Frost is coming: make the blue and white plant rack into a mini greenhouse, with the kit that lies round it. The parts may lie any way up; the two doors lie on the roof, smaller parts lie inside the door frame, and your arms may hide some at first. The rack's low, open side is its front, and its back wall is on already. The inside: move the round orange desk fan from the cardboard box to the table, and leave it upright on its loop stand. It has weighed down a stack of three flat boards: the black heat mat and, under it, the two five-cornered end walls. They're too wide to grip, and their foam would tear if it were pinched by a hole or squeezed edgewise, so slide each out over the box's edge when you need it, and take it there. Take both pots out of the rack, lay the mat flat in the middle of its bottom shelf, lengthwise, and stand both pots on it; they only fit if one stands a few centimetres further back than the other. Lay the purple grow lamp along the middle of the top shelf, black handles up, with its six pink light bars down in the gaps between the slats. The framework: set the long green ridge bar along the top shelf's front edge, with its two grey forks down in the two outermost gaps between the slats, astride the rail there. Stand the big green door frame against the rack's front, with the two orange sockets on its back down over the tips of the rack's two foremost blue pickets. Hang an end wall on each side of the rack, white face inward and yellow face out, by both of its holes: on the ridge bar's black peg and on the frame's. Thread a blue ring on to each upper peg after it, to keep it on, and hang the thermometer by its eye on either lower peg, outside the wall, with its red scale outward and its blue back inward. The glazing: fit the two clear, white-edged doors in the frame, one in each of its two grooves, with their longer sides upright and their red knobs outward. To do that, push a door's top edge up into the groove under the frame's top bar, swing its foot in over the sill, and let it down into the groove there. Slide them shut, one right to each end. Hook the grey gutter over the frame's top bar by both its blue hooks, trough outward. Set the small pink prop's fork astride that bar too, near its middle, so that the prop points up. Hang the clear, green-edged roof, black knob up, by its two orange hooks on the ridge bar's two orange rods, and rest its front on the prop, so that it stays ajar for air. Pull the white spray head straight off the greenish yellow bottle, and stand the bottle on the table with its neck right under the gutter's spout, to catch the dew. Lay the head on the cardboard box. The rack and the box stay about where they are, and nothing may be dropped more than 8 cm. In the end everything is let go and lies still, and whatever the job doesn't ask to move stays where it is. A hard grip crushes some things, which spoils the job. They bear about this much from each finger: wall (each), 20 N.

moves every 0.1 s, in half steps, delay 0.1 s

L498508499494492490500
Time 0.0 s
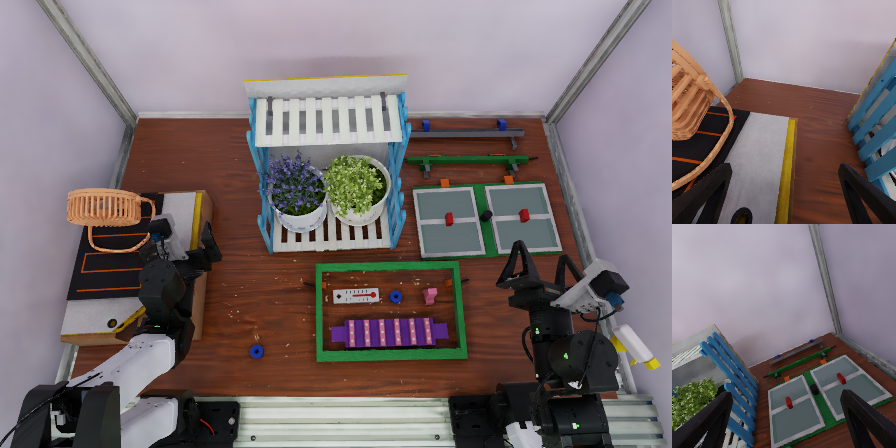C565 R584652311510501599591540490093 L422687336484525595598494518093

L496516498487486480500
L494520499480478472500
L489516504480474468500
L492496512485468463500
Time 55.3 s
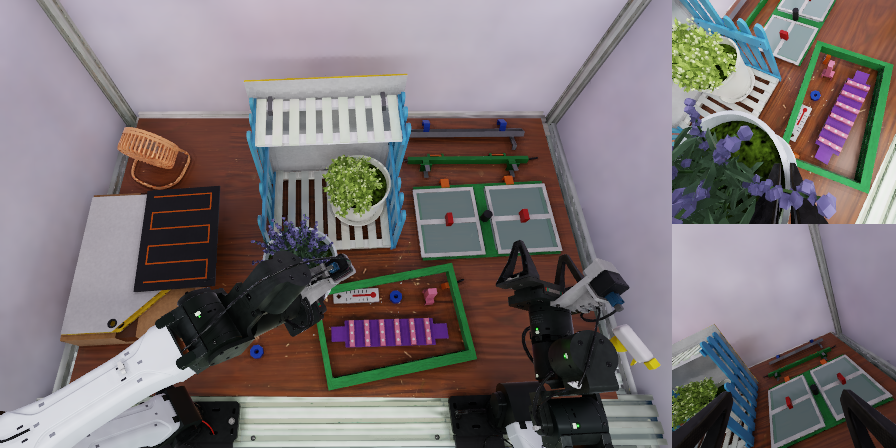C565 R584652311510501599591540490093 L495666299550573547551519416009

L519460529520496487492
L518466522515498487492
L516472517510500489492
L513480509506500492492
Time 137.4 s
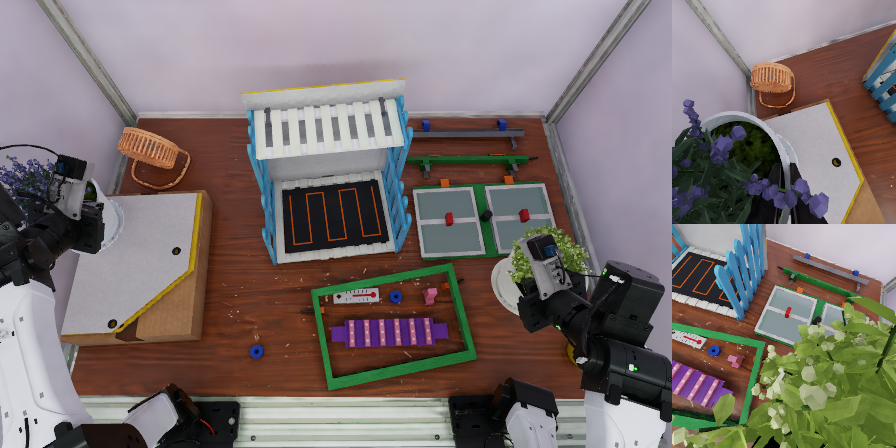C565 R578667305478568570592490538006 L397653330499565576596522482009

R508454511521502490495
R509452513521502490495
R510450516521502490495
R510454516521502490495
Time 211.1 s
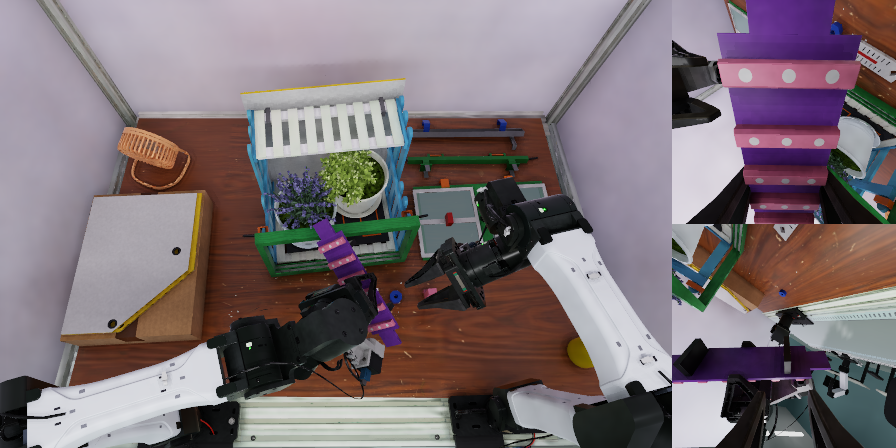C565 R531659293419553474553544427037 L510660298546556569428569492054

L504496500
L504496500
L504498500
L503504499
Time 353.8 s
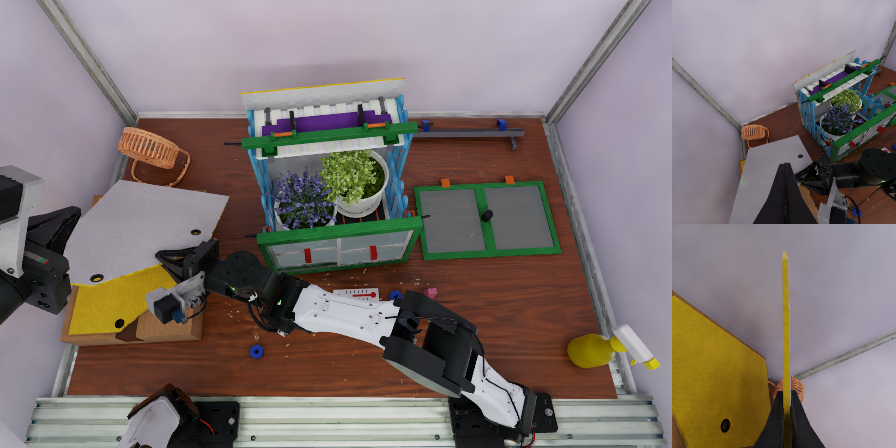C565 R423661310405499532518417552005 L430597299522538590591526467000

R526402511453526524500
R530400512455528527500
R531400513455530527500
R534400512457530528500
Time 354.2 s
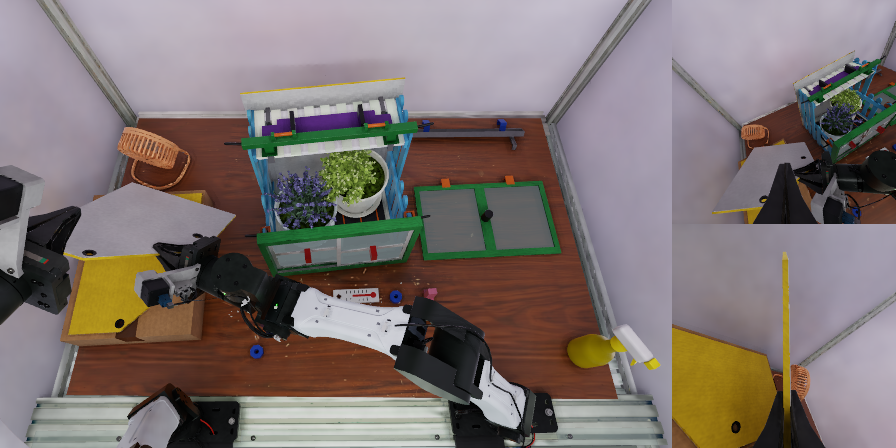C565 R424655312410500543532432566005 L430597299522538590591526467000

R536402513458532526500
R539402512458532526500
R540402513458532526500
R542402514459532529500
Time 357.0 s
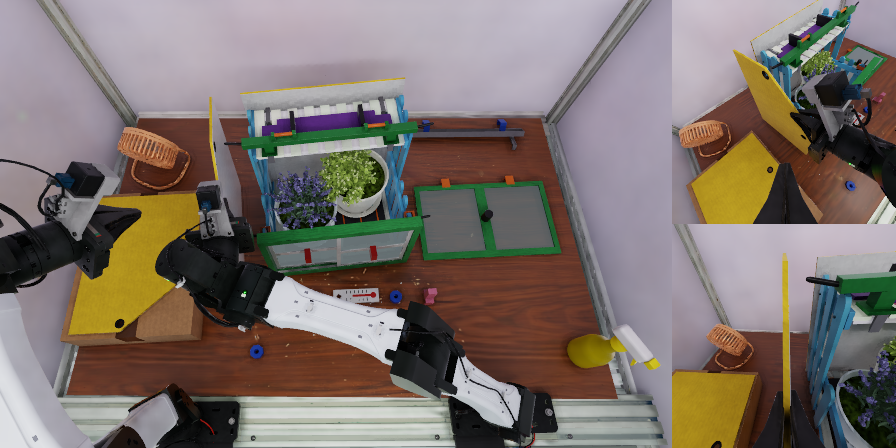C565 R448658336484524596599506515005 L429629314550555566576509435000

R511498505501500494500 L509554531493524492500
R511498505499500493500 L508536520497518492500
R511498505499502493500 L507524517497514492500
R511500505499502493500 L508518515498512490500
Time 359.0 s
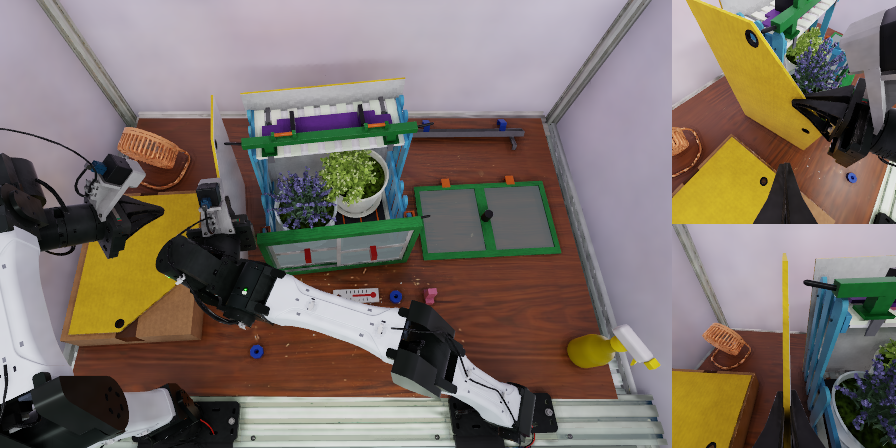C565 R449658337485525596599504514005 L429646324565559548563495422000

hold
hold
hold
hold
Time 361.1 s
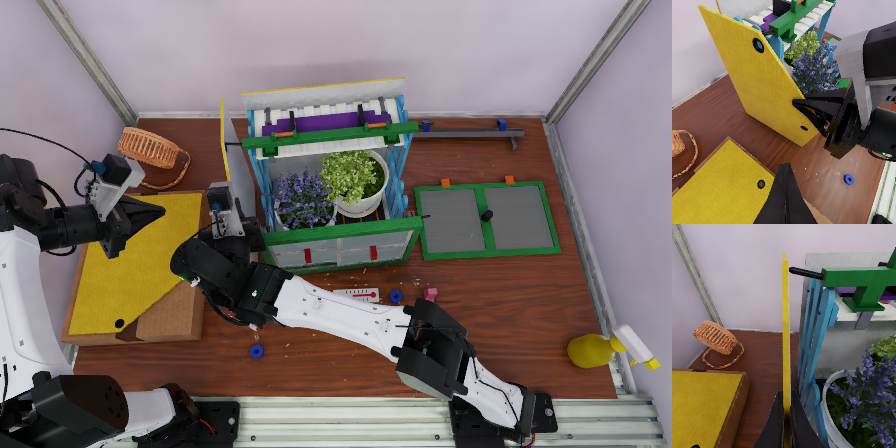C565 R453661337486524596599501514005 L430646324566557548562493422000

R514490503
R514492503
R513492504502504496500
R513492504502504496500
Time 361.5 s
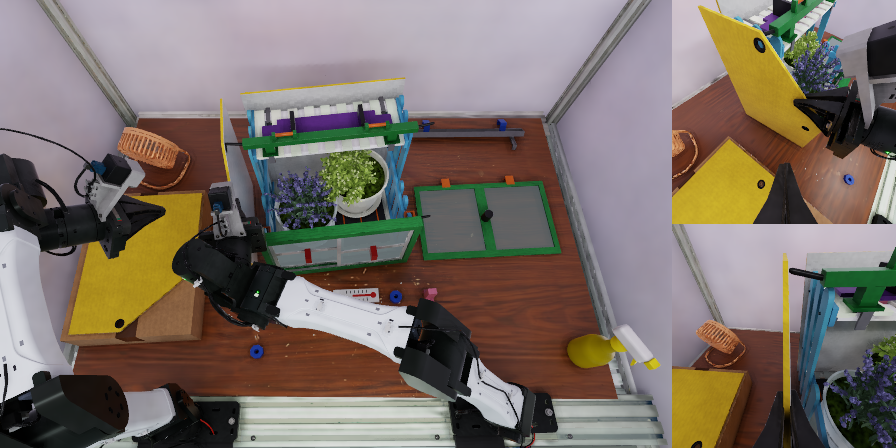C565 R453661337485524596599502515005 L430646324566557548562493422000

R513492506502504496500
R511494505502504496500
R511496505502504496500
R511496505
R504496500499504493500
R498498495498506490500
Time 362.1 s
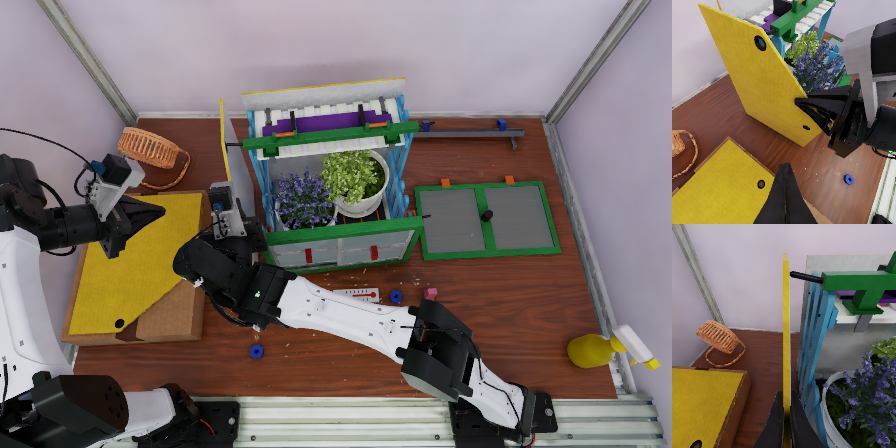C565 R454660337485524596599501515005 L430646324566557548562493422000

R496500496498506490500
R482496496499504497500
R463506493498500504500
R456512494500498509500
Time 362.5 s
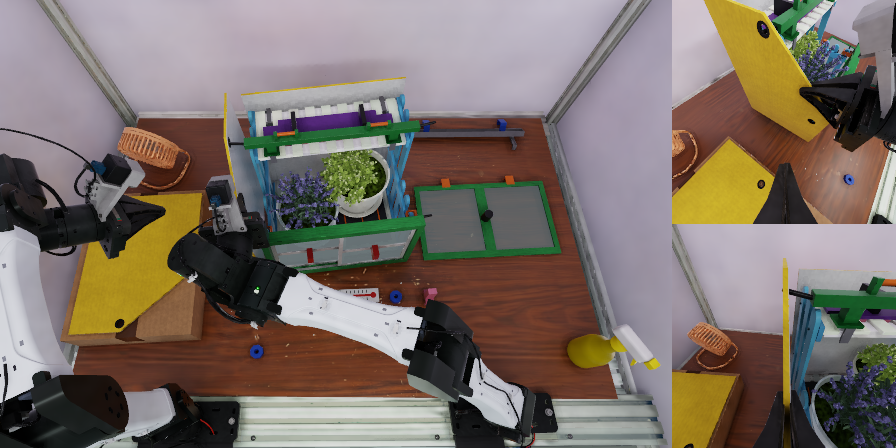C565 R456655337490524596599496511005 L430646324566557548562493422000

R456524494500496509500
R456534489497494510500
R456536489497492510500
R455536491497492510500
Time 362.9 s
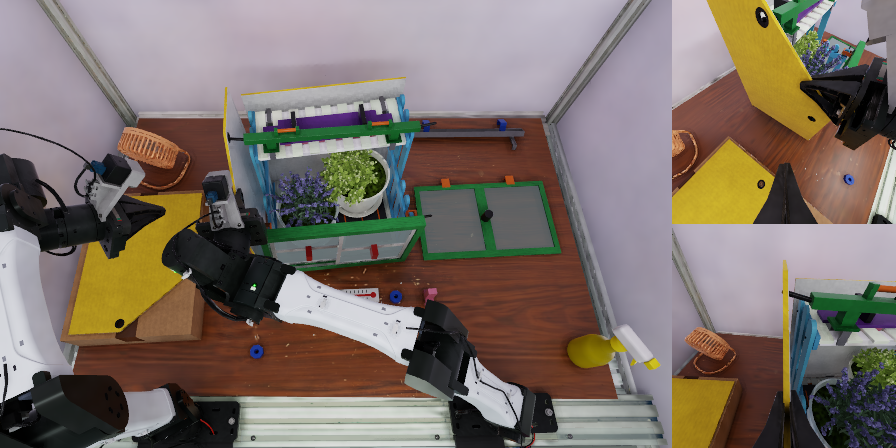C565 R456653337492523597599496509005 L430646324566557548562493422000

R456536489497492510500
R458534490497492510500
R466522492497494510500
R475508492497494510500
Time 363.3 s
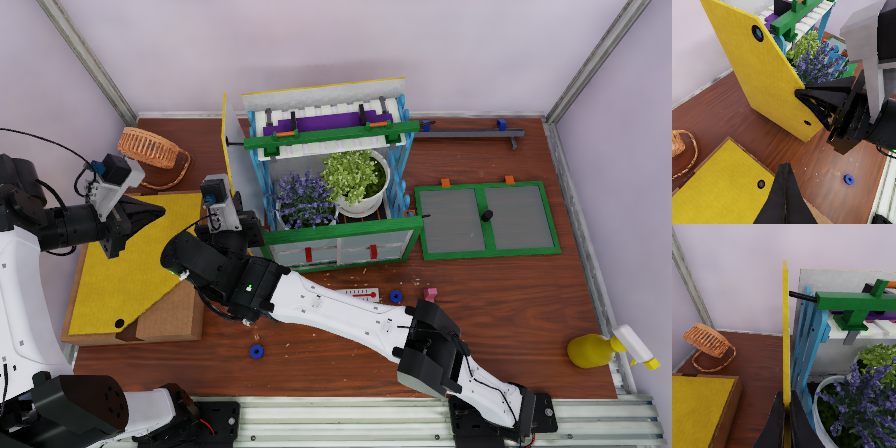C565 R455656338492524597599495509005 L430646324566557548562493422000

R482500491498494508500
R488510492497494501500
R493518496496494496500
R496518498496496494500
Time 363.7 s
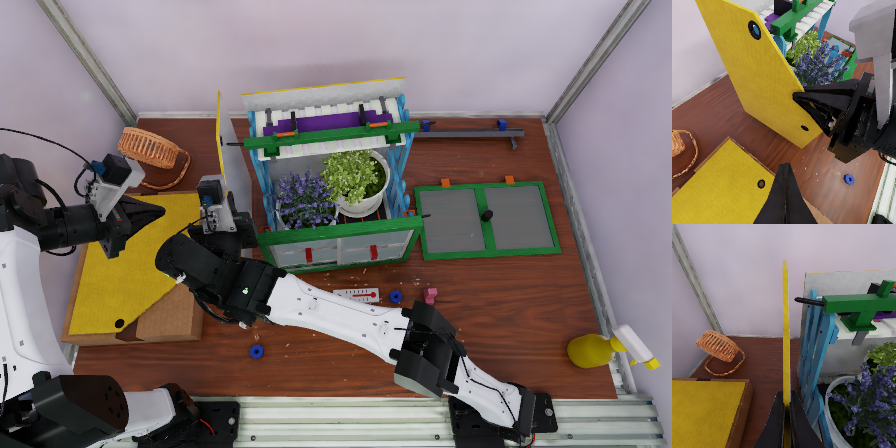C565 R452655337489522597599502511005 L429646324566558548562494422000

R500518500496498494500
R503516499497498492500
R503516499499500493500
R504514500499500493500
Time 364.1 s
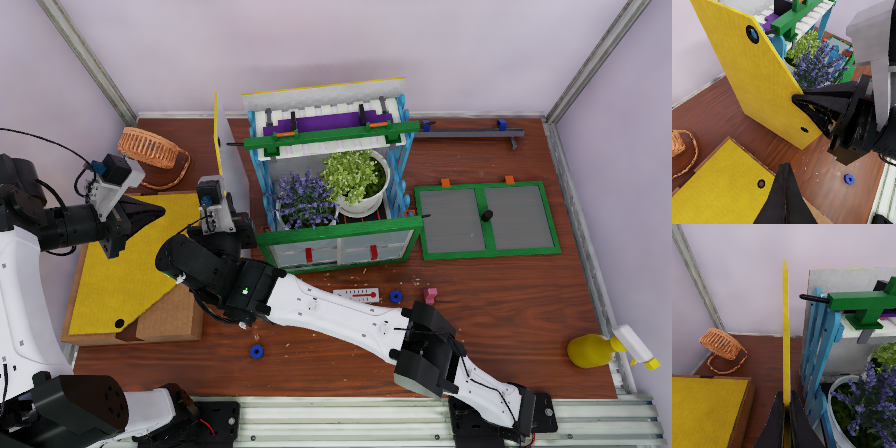C565 R451656337488523596599502512005 L429646324566558548562494422000

R504504502
hold
hold
hold
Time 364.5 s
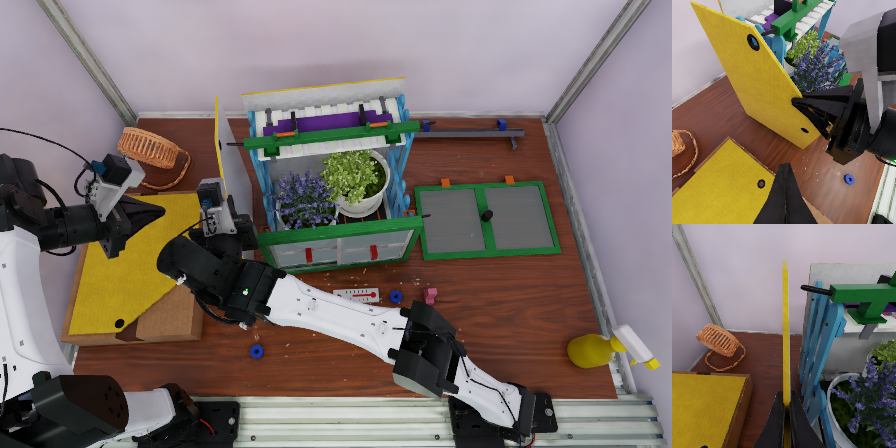C565 R451657337488524596599501512005 L429646324566558548562494422000

hold
hold
R502494501504500502500
R502490501504498504500
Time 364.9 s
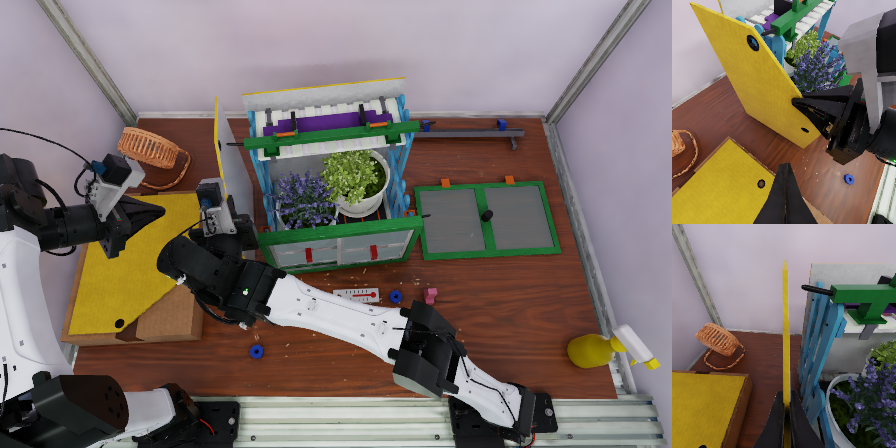C565 R451658337488524596599499512005 L429646324566558548562494422000

R502490501506498505500
R502476501505500509500
R501458498505500512500
R501456498505500513500
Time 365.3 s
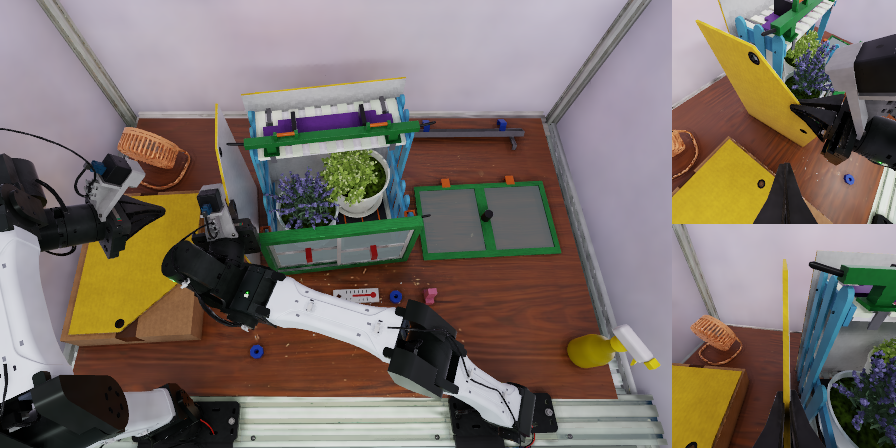C565 R451662337488524596599496513005 L429646324566558548562494422000

R503456499505500513500
R503458499505500512500
R503462499504500511500
R503470499503500508500
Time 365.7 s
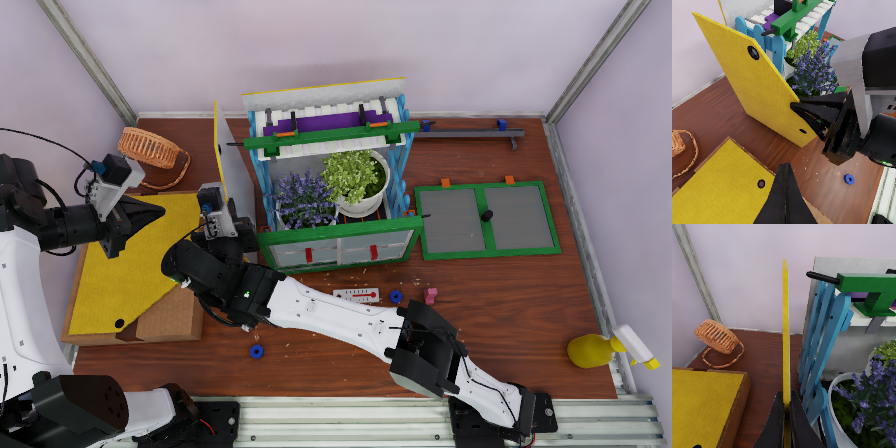C565 R451659337487523597599499513005 L429646324566558548562494422000

R503486499
hold
R500506500
R500506500
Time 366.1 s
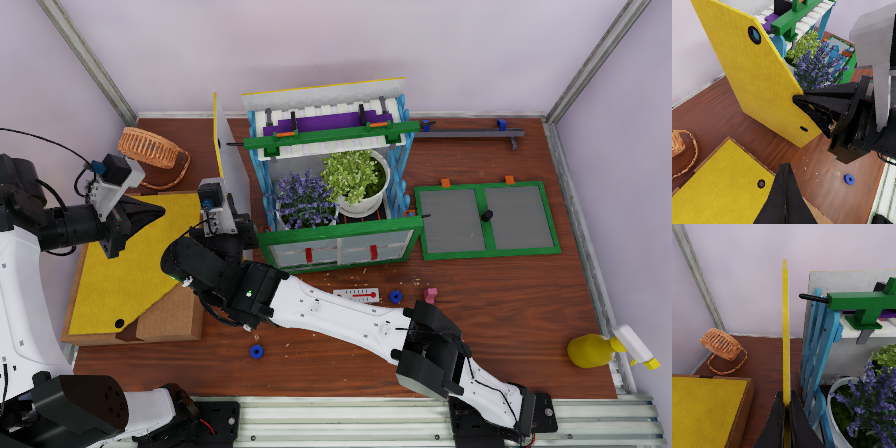C565 R451656337487521597599502513005 L429646324566558548562494422000

R500506500
R500506500
R500506500
R500506500
R500506500
R500506500
R500506500
R500506500
R500506500
R500506500
R500506500
R500506500
R500506500
R499504502496500498500
R498504504
R496502503
R495500502
R493504501
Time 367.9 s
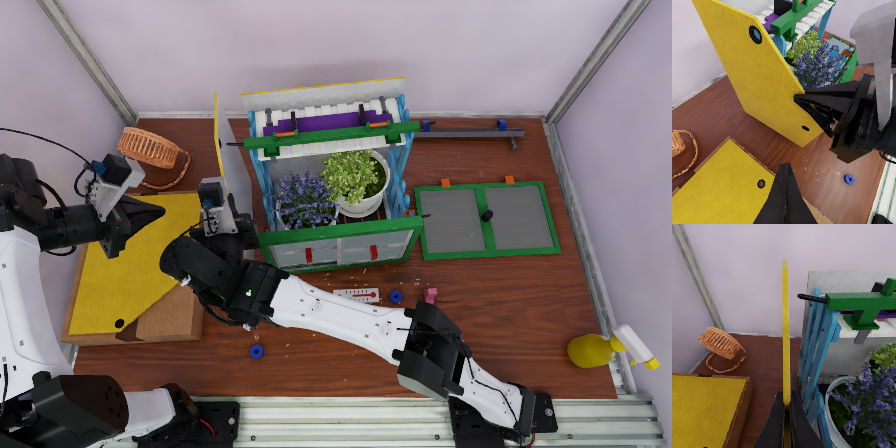C565 R452655337487522597599501513005 L429646324566558548562494422000

R493506501
R493504501
R493504501
R493506501
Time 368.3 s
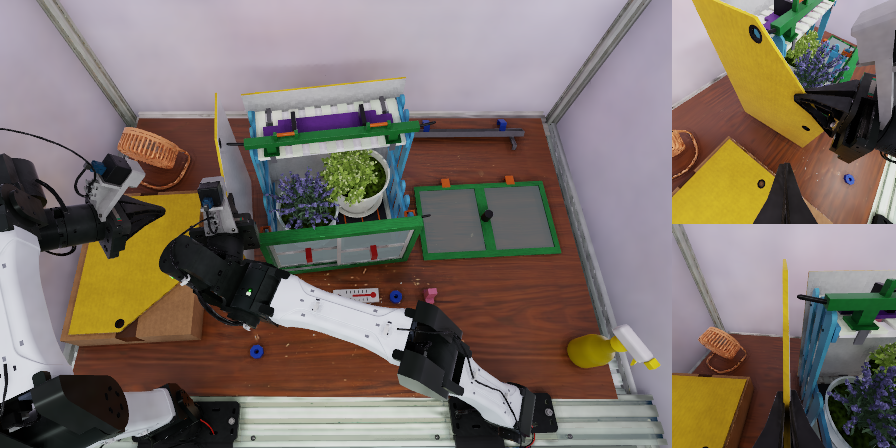C565 R452655336487522597599501513005 L429646324566558548562494422000

R493510501
R495514502
R497514501
R497510501
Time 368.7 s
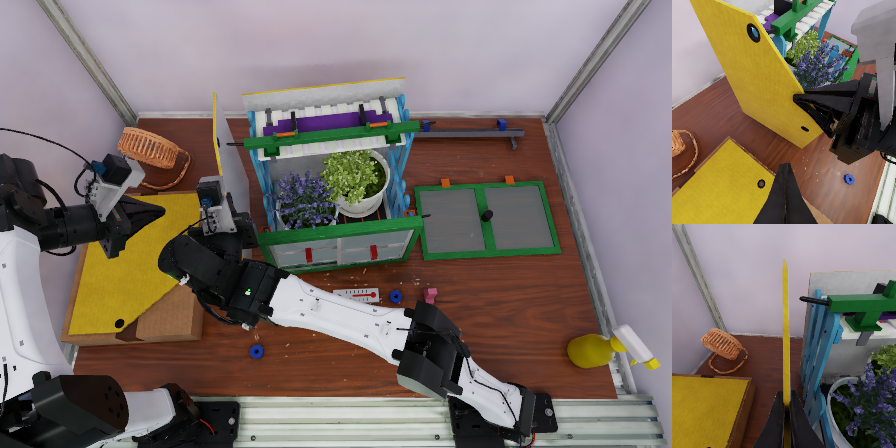C565 R451655337486522597599502513005 L429646324566558548562494422000

hold
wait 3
R504498502499502502500
R504496504
R510496507501502503500
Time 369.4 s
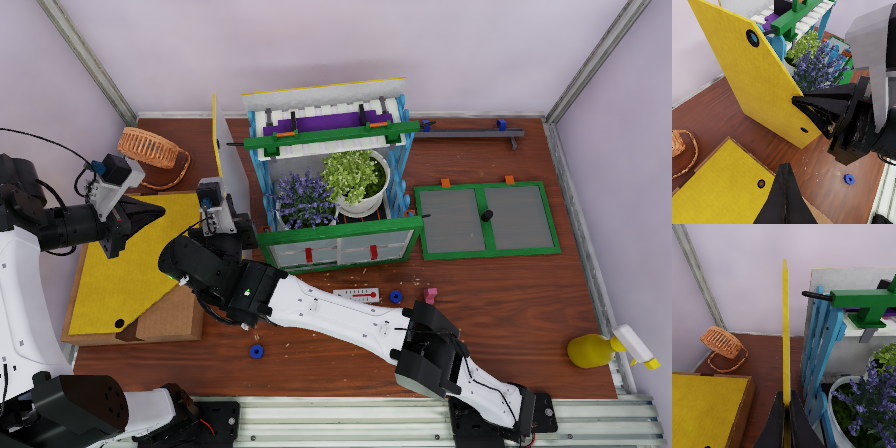C565 R451656337487523596599502513005 L429646324566558548562494422000

R513496506
R519498507
R523498507
R524486505
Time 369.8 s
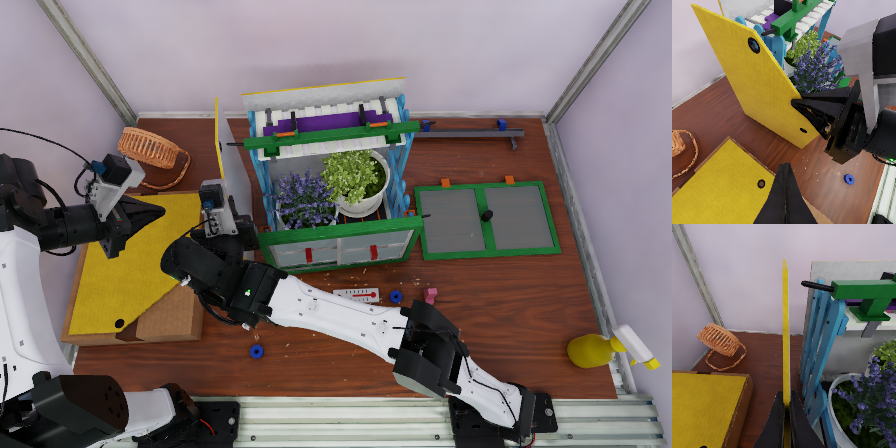C565 R451660337487524596599500513005 L429646324566558548562494422000

R527468504502502505500
R530460502502500505500
R532462503
R530462502
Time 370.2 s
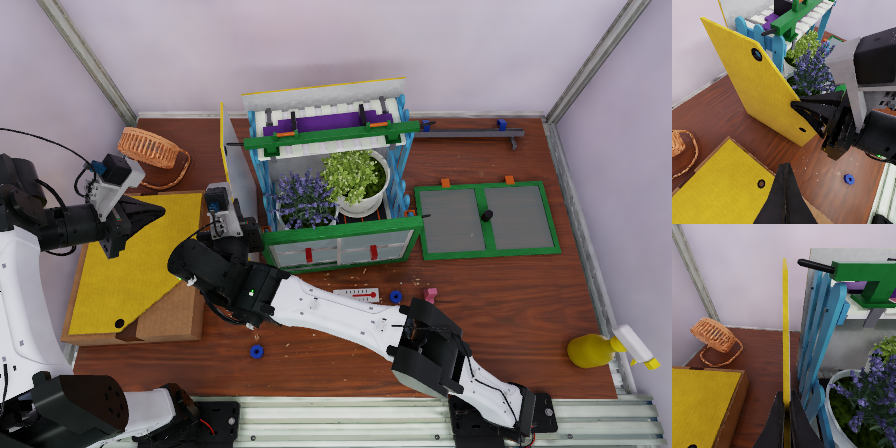C565 R453662338488524596599499513005 L429646324566558548562494422000

R523462503
R523462503
R523462503
R523462503
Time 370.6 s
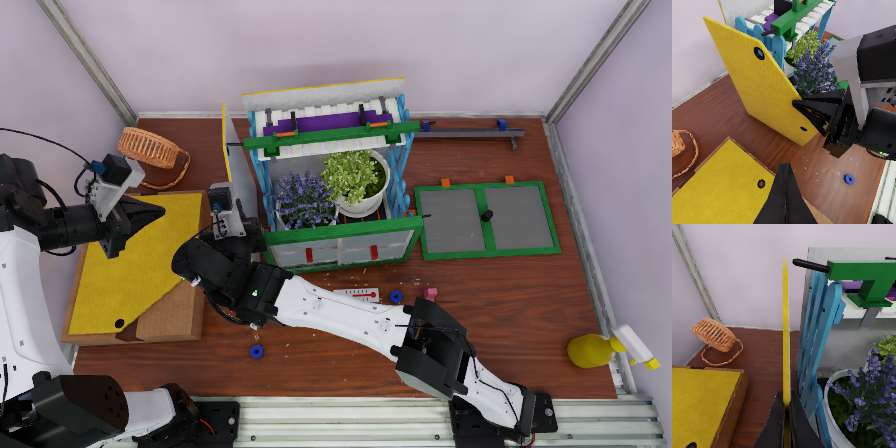C565 R453662337487525596599500514005 L429646324566558548562494422000

R521462502
R521464503
R516468503
R515478505502506501500
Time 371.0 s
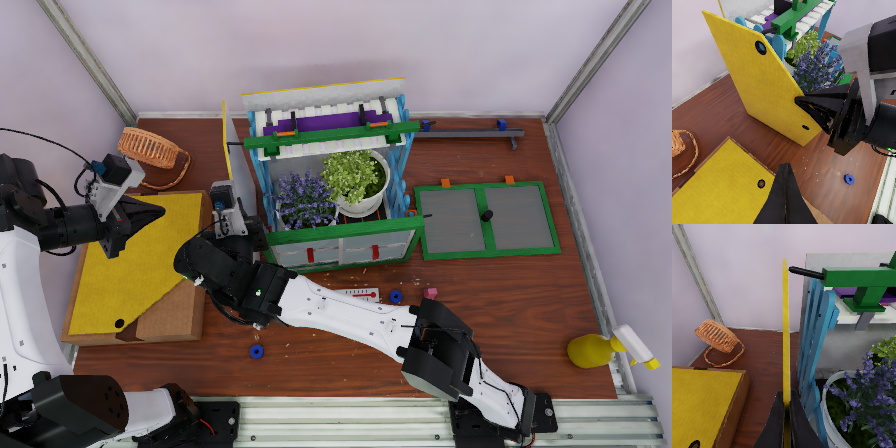C565 R454660337485525596599502515005 L429646324566558548562494422000

R514486507503506499500
R514490507503508499500
R513490506503508499500
R513490506503508499500
R513492506503508499500
R506490501502506496500
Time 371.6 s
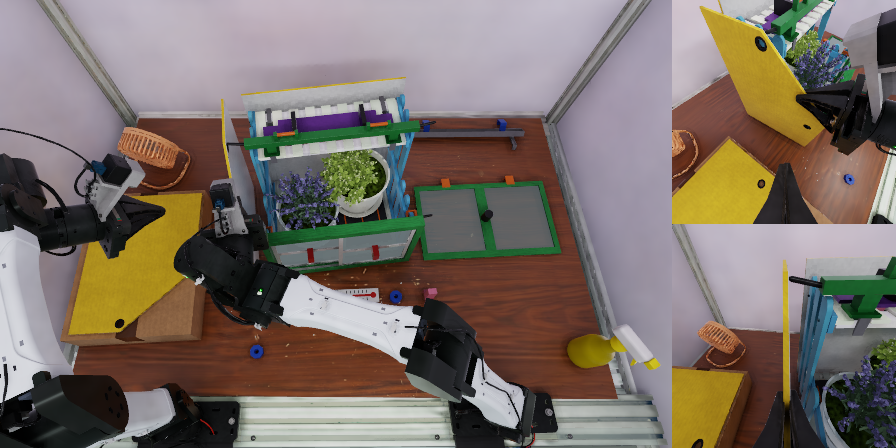C565 R454659337484525596599502516005 L429646324566558548562494422000

R500490496502506492500
R500490496502506492500
R487490496503506495500
R465498489502500501500
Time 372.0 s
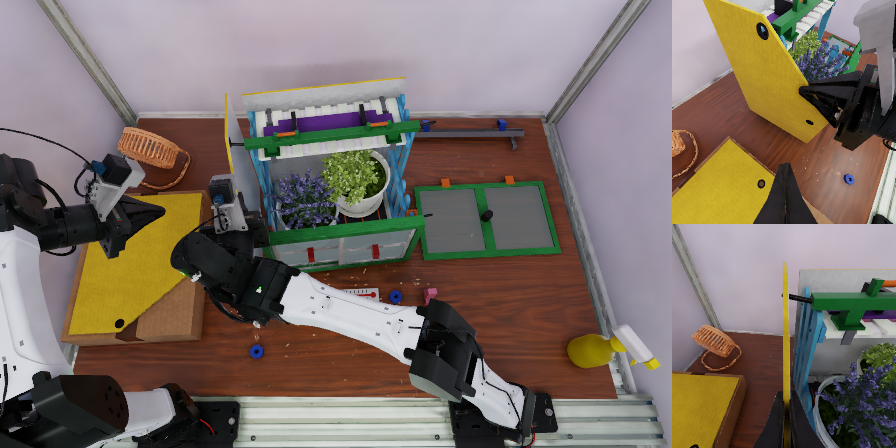C565 R456655337488524596599499513005 L429646324566558548562494422000

R462504490
R463518489
R461532488499494502500
R460536487499492502500
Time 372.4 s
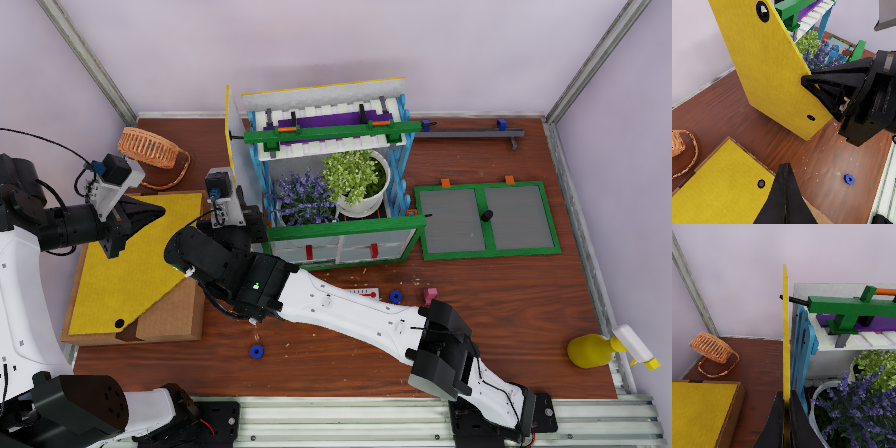C565 R457651338490523597600499510005 L429646324566558548562494422000

R460536487499492502500
R460536487499492502500
R465532489499494502500
R473520491499494502500
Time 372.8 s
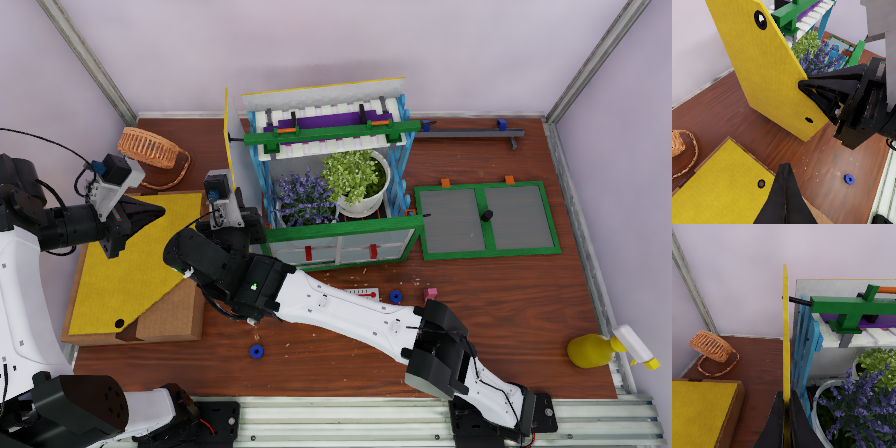C565 R455653338491523597599498510005 L429646324566558548562494422000

R481506493500496504500
R489496495500496504500
R495502497
R496512498
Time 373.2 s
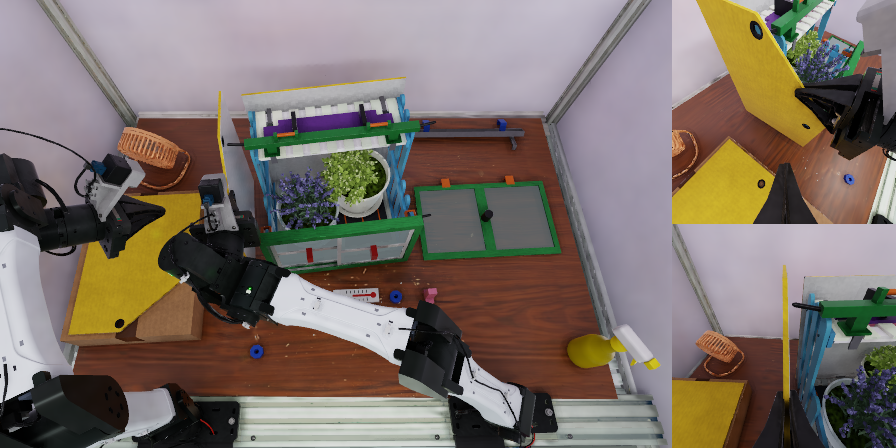C565 R453653337489521597599501511005 L429646324566558548562494422000

R497514496496498496500
R497514496496498496500
R498512499496498496500
R498512499
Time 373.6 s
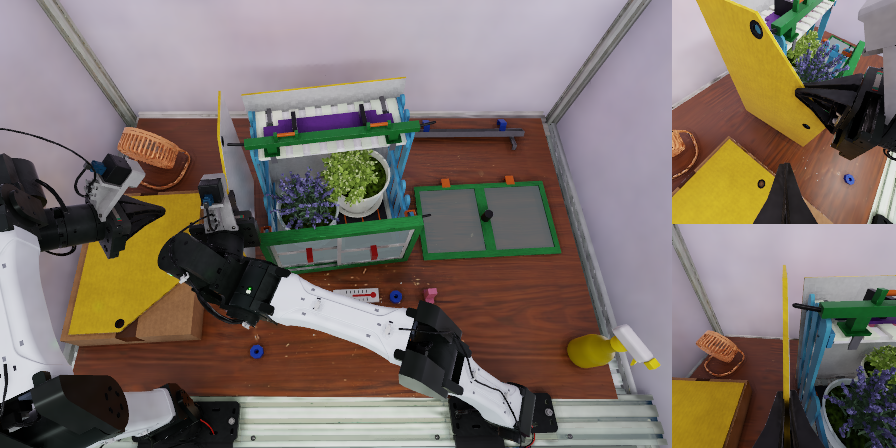C565 R453653337489522597599501511005 L429646324566558548562494422000

R498512499
R498508499
R497506501
R499502502
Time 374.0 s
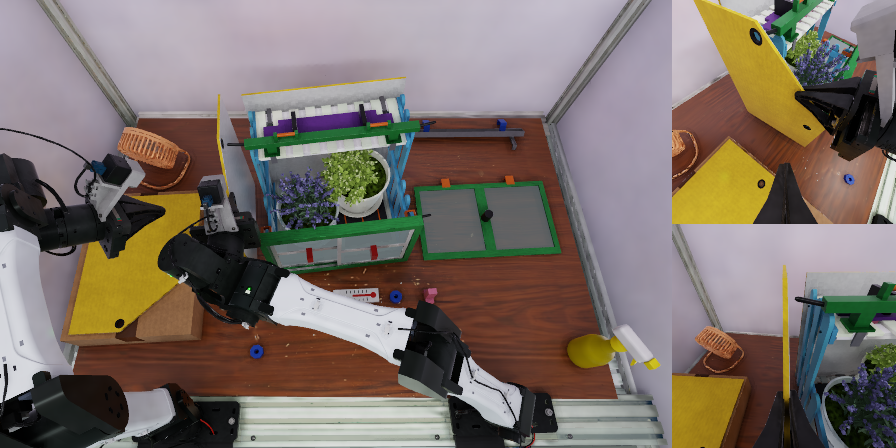C565 R452655337489523597599499512005 L429646324566558548562494422000

hold
R502496501
R502496501
R502496501
R502496501
R498494499503500504500
R494494499505500507500
R494494499506500505500
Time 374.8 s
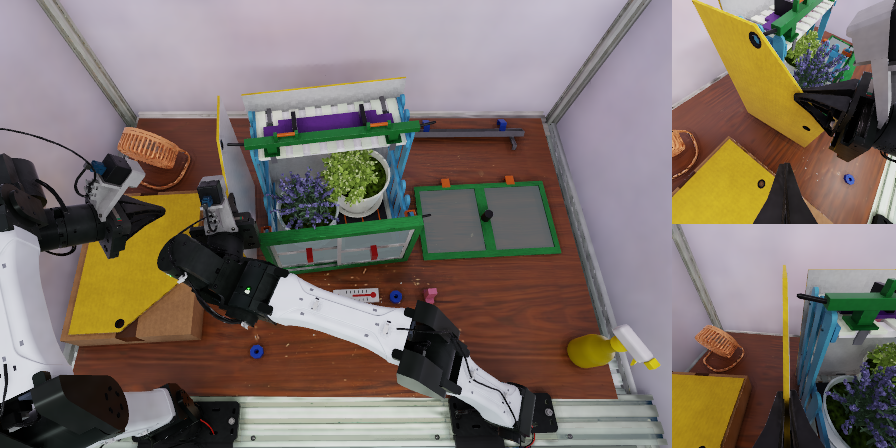C565 R452656337488524596599499512005 L429646324566558548562494422000

R495498497504500504500
R499504497
R500506496
R502508496
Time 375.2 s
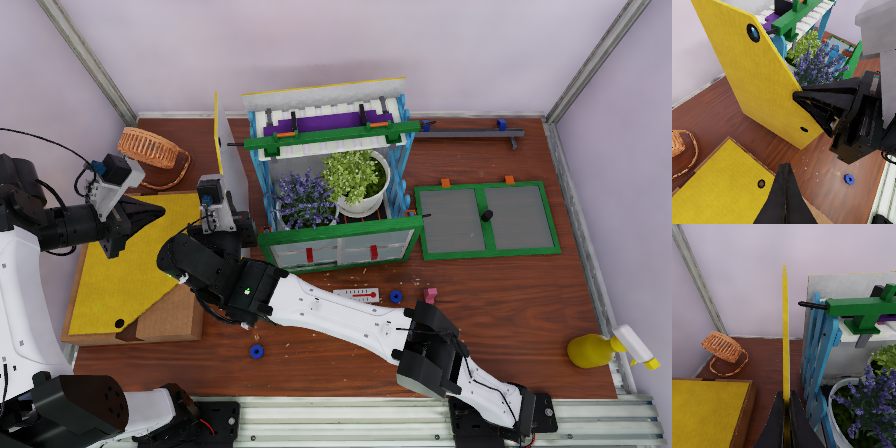C565 R451654337487521597599504512005 L429646324566558548562494422000

R502506496
R503506499
R503498499
R504494500
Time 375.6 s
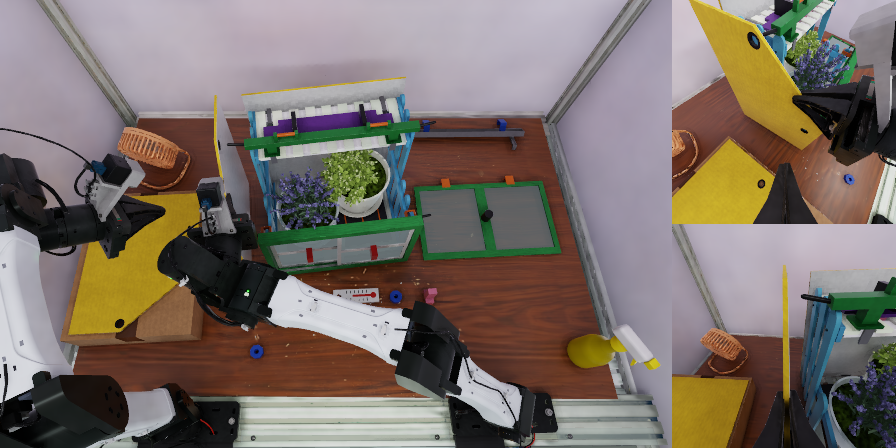C565 R451655336487522597599502513005 L429646324566558548562494422000

R504494500
R504494500
R504494500
R503494499
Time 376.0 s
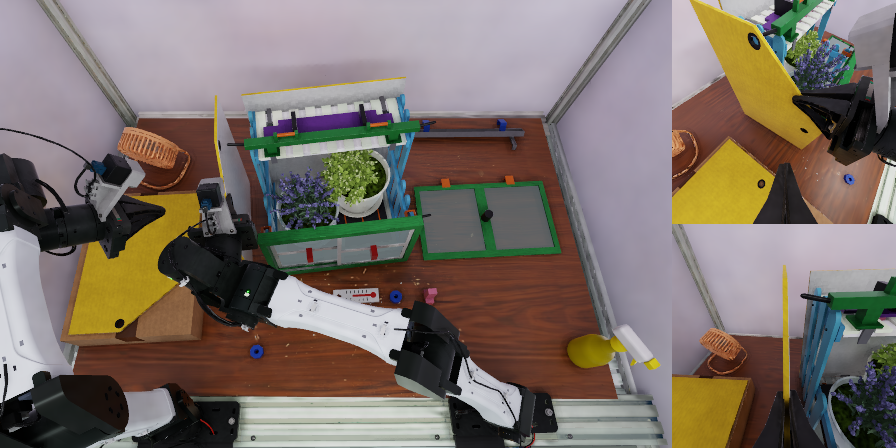C565 R451656337487521597599502512005 L429646324566558548562494422000

R502494501
R502494501
R502494501
R502494501
R502494501
R500494500
R500494500
R500494500
R500494500
R500494500
R500494500
R500494500
R502492501
R502488501
R502488501
R502488501
R502492501
R502494501
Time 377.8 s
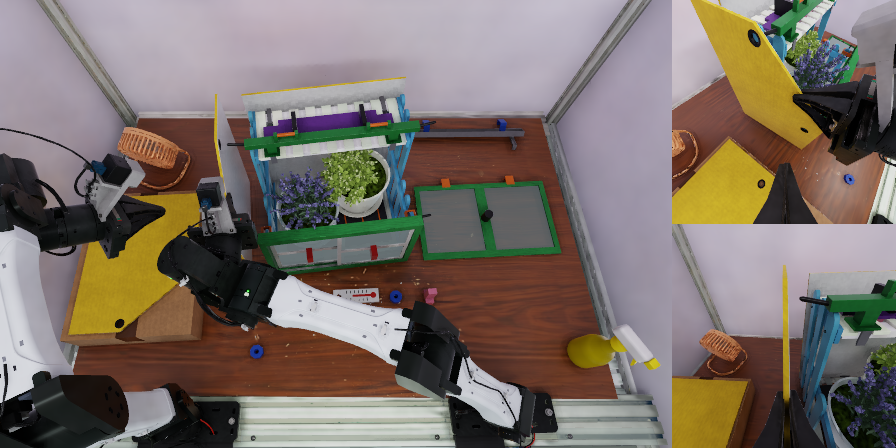C565 R451655337488521597599502512005 L429646324566558548562494422000

R502494501
R500494500
R500496500
hold
